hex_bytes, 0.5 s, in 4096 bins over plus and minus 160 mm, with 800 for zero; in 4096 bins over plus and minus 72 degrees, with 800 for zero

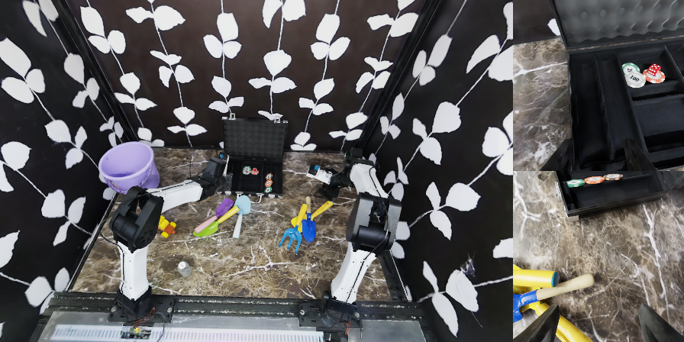R 271 764 555, -45 83 32, 38 -15 91, 75. L -125 790 625, 17 66 73, 97 1 -24, 49. Camera 875, 1 77 64, 100 -2 0

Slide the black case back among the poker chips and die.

969970C9894690976D18A80080080080080080075F
